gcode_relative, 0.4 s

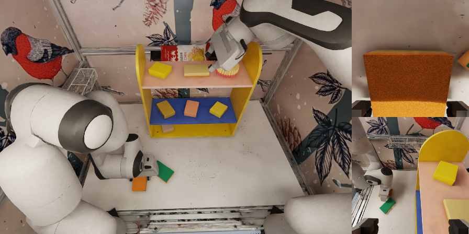R 467 -53 548, 0 64 -77, 100 1 0, 76. L 236 265 23, -26 -1 -97, 4 -100 0, 78. Camera -88 73 894, 64 0 -77, -1 -100 -1

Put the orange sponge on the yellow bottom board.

T1 G91 G1 X0.0 Y0.0 Z0.0 A0.0 B0.0 C0.0 S78.0
T2 G91 G1 X-0.7 Y0.5 Z-4.0 A0.0 B0.1 C0.0 S65.2
